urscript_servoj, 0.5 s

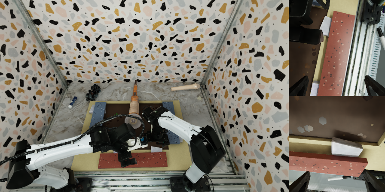R joints 37 93 67 -73 -13 34, 171 -128 105, -25 8 -97, 3 -100 -9, 89. L joints -66 82 65 -48 9 10, 117 -16 165, 3 -46 -89, -98 -19 7, 92. Camera -125 -61 897, 64 -2 -77, -2 -100 1
servoj([0.6466, 1.6235, 1.1684, -1.2705, -0.2191, 0.5915]) # right
rq_move(15) # right
servoj([-1.1484, 1.4246, 1.1430, -0.8302, 0.1570, 0.1791]) # left
rq_move(5) # left

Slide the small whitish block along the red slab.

servoj([0.8406, 1.4065, 1.0117, -1.0689, -0.1718, 0.0862]) # right
rq_move(11) # right
servoj([-1.0186, 1.4975, 1.4199, -1.4224, 0.1447, -0.3608]) # left
rq_move(23) # left
